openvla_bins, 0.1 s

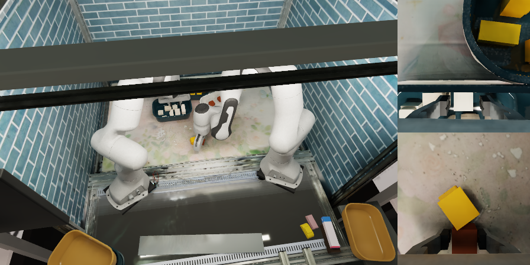R 15 50 1414, -1 60 80, 29 -77 57, 38. L -153 -183 1568, 0 60 80, 99 -12 10, 44. Camera 1191, 0 -59 -81

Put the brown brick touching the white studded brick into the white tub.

129 127 127 128 128 128 106 128 128 128 128 128 128 143
